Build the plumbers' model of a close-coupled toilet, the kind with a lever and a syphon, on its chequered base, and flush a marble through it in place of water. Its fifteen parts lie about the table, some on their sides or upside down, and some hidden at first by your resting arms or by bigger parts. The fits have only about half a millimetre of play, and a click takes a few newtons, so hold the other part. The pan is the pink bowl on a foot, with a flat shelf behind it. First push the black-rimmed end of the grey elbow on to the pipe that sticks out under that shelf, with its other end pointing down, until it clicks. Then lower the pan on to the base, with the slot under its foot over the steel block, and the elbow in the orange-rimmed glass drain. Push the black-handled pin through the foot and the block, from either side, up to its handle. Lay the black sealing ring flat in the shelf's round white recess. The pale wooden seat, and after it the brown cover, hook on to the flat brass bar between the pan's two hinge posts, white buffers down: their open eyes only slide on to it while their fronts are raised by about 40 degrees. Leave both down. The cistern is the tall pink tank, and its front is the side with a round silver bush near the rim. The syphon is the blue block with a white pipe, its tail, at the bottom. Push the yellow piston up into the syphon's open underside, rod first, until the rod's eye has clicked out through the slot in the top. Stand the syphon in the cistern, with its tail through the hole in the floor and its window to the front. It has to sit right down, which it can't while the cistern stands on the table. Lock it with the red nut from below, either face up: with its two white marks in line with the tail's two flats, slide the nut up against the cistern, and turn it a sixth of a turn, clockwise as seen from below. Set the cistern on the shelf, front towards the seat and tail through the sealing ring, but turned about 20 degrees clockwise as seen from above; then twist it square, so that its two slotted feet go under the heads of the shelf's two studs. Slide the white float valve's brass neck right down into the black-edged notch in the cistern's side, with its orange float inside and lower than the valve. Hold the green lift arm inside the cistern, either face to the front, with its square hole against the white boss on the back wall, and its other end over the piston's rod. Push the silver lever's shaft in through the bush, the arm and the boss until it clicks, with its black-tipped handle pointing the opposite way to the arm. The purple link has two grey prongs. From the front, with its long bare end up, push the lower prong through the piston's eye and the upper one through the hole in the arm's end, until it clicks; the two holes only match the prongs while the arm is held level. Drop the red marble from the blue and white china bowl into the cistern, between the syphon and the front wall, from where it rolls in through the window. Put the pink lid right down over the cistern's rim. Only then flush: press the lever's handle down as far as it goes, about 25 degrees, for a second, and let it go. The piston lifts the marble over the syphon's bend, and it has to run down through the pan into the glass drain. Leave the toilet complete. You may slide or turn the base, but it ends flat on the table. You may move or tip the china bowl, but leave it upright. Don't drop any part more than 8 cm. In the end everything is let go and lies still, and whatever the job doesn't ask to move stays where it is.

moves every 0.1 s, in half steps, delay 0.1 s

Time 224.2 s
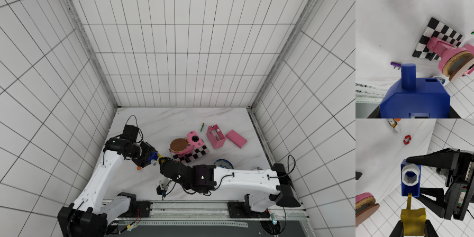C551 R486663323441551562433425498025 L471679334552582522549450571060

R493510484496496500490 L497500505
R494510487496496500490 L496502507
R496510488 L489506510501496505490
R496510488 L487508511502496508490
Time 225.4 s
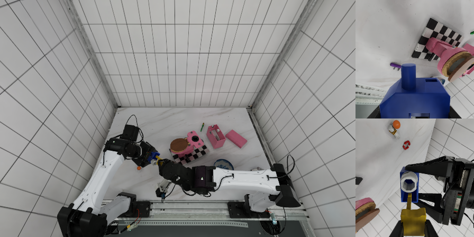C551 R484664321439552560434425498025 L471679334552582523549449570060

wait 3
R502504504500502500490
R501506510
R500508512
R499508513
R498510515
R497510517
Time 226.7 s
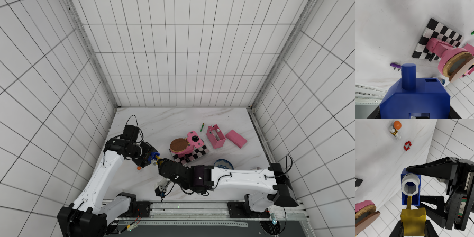C551 R484666322439553559434425500025 L471679334552582523549449571060

R497510524
R497508524
R498508522
R499508521
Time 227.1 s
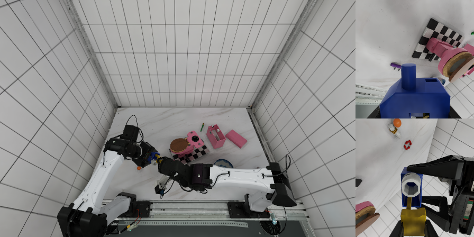C551 R483667324439553559434425500025 L471679334552583523549449571060

R499506518
R499506513
R500506512
R500504512
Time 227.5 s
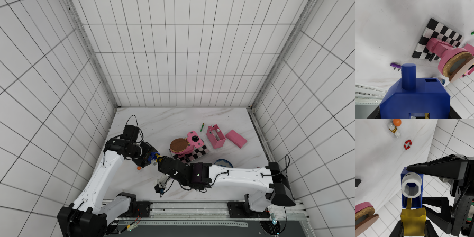C551 R483667325439553559434425500025 L471679334552583523549449571060

R502504513
R501504510
R500502507
hold
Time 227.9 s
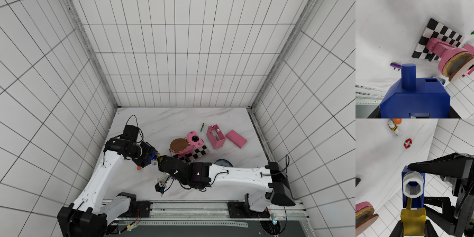C551 R483667326439553560434425499025 L471679334552582523549449571060

hold
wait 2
R499502502
R498504503
R497506505
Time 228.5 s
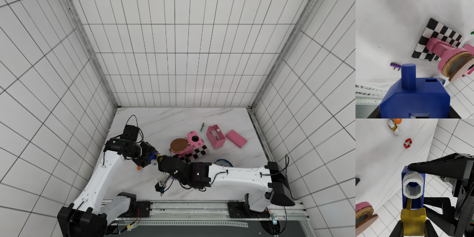C551 R483668327439552560434425499025 L471679334552582523549449571060

R496508507
R495508509
R493508508
R493506508502502501490
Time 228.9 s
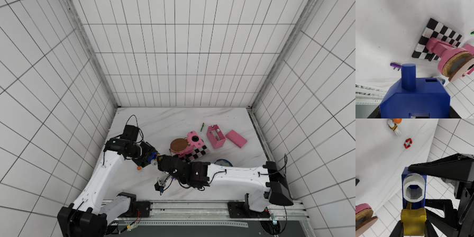C551 R482669328439552560434425499025 L471679334552582523549449570060

R491504507
R492502502
R491504499503504502490
R493502500504504500490
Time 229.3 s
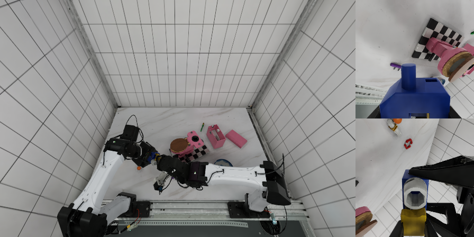C551 R481670329439552560434425499025 L471679334552582523549449570060

R492502502504506500490
R495500504504506500490
R495496501506506501490
R497496501504504500490
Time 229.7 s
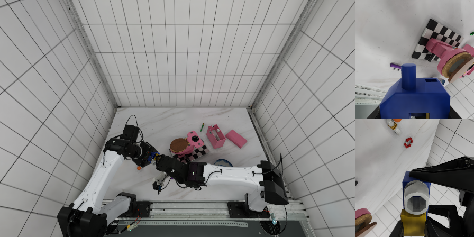C551 R480671329440551561434425499025 L471679335552582524549449571060

R497496501
R498496499
R498496499
R498496499
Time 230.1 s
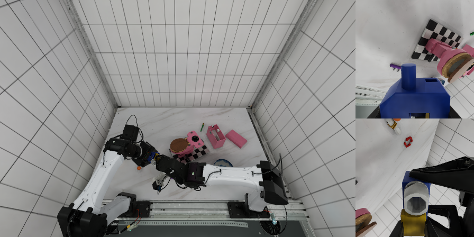C551 R480671329441551562434425499025 L471679335551582524549449570060

R497496501
R497496501
R498496499
R498496499
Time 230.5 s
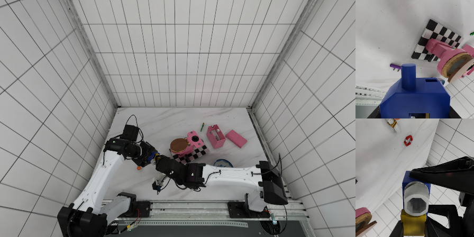C551 R480671329441550563434425499025 L471679335551582524549449571060

R497496501
R497496501
R499496502
R500496500
R500496500
R500496500
R500496500
hold
L499498506
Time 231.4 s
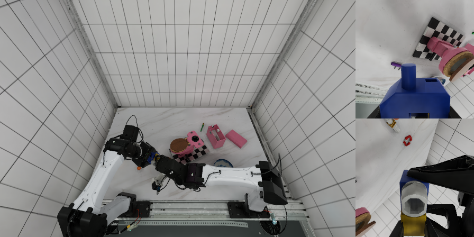C551 R480671329441550563434425499025 L471679334552582522549450571060

L499498506
L499498506
L500498504
L500498504
L499498506
L499498506
L500498504
L500498504
R498500499499502502490 L500498504
L499498506
L500498504
R500500504 L498498503
R500502507 L498498503
R499502509
R497504505
R496504507
R495506509
R495506509
R492508509
R492508509
R492508509
R495506509
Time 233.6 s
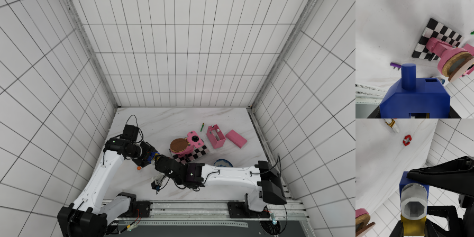C551 R479671330441550564434425499025 L471679334552582523549449571060

R496506507
R496506507
R496506507
R497506505
R498506503 L502500497
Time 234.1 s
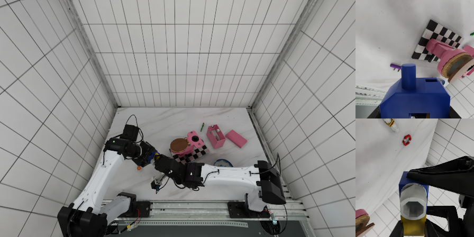C551 R479671330441550564435424499025 L470679335551583524549449571060

R498506503 L503500495
R499504502 L503500495
L503500495
L503500495
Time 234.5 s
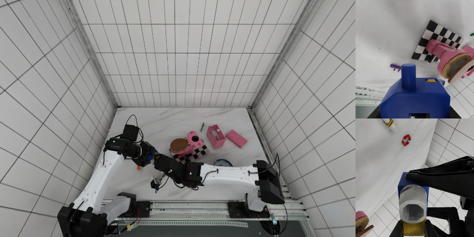C551 R478672331441550564435424499025 L470679335551583524549449571060

L502500497
hold
hold
hold
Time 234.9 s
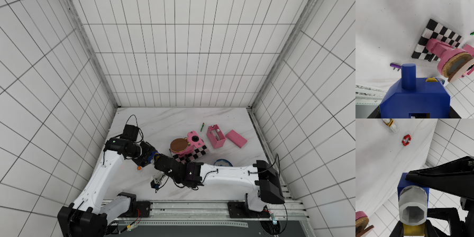C551 R478672331441550564435424499025 L471679335552582523549449571060

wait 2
R502504501 L504500498500502500490
R500506504 L505498496499502497490
R499508506 L509496493
R498512508 L509496493499504495490
R497514510498502499490 L511494490499504495490
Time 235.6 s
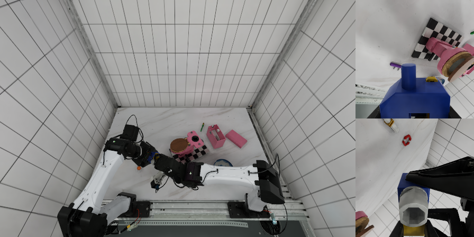C551 R478672331441550564435424499025 L471679334552582523549449571060

R497516512 L512494488499506495490
R496518514 L515492486498506492490
R497520517499504497490 L515490486498506492490
R497522517 L516490484497508489490
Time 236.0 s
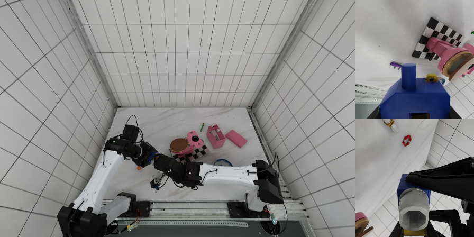C551 R478672331441550563435424499025 L471679334552582523549449571060

R498524520 L520488482497508489490
R499522518 L520488482497508489490
R500522516 L520488482497508489490
R501522517 L520488482497508489490
R500522516 L520488482496508488490
R500522516 L520488482496508488490
R501522517 L521488485497508489490
R501522517 L521488485498508487490
R500522516 L520488486498508487490
R499512506498502499516 L520488486498508487490
R499500495500500500516 L520488486498508487490
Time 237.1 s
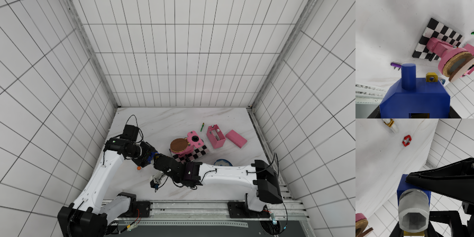C551 R477673332441550563435424499025 L471679334552582523549449571060

R499500495500500500514 L520488486497508489490
R502508497 L518488485499506490490
R514500485 L517488487499506490490
R525490473 L516490489499506490490
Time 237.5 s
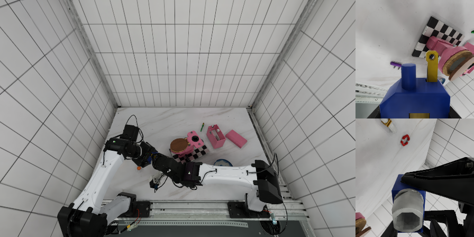C551 R477671331441549564435424499038 L471679334553582522549449570060

R537482462 L516490489499506490490
R544478458 L511494493499504495490
R549484473485512505500
R554490492473522510500 L489506510501496505490
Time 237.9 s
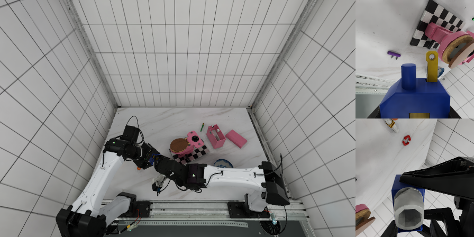C551 R481668327441550563434425499039 L476676330560578517549447569060

R556494503464530513500 L481510519503492511490
R555490505460534516500 L480512521504492512490
R554480507457536521500 L481512519504492512490
R552478506456536523500 L481510519504494512490
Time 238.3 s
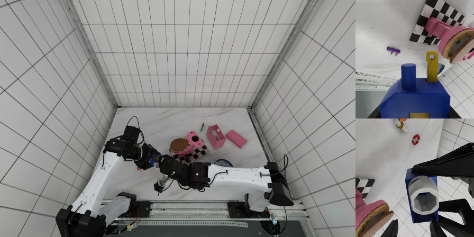C551 R487669327448558562437424518039 L476676329561577516549447569060

R555480502454536522500 L485508517504494509490
R554482500454536522500 L490506513501496505490
R555486498454536522500 L484508516504492509490
R555486498453536521500 L473514521505488515490
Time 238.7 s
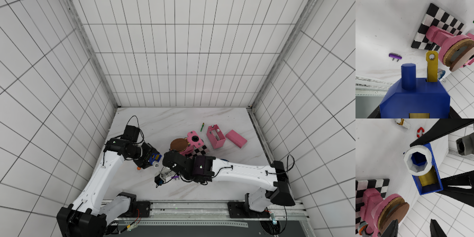C551 R493668328453566559449425543039 L474678332557580519550448570060

R555486498453536521500 L478512517504490512490
R553484497453536521500 L485508510500494507490
R552486494454534519500 L493506503
R552484491455534520500 L498504499
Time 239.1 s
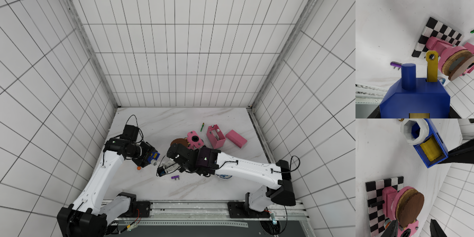C551 R499667330458574552464433565039 L471679334552582523550449570060

R552486491454534522500
R551484489453534521500
R547484488455532520500 L514500497510506503490
R539482489461528519500 L523500497516510508490
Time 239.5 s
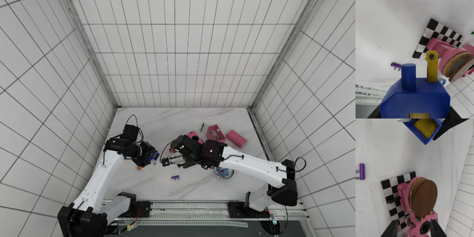C551 R506666331460581544482446582039 L471679334551583523550449570060

R534486486467524515500 L530500497523512509490
R526486483474516512500 L521504496516508508490
R522484483479514511500 L513510501515504507490
R520484486481514512500 L512510503512504507490
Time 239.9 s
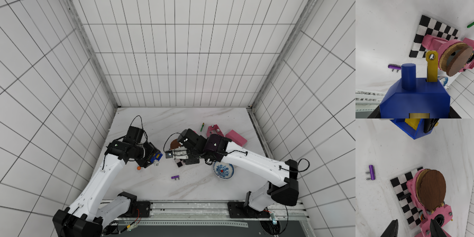C551 R510666331461584537494458590039 L475677334550582528557445561060

R523482488481514512500 L516510500515506507490
R524480491481514512500 L519508500516506508490
R524480491481514512500 L518508501517506506490
R516480489486510512500 L511508504513502505490
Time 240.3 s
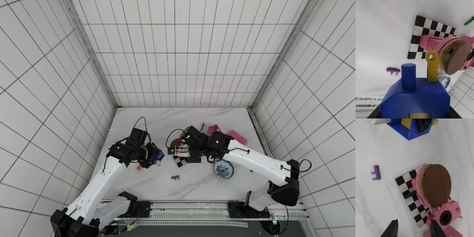C551 R512665331461586533501465594039 L477677334549582531561443554060

R513482487489508510500 L504508505508500502490
R508484486493504508500 L500508504
R507484488496502507500 L500508500
R506484490496502507500 L501510498
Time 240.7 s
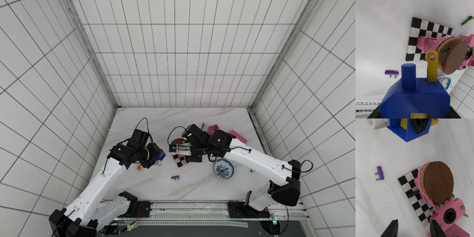C551 R513665331461587530505469595039 L478677335548581534563441551060

R508484491497502505500 L501510498
R507486492497502505500 L501508498
R505490496
R501496498
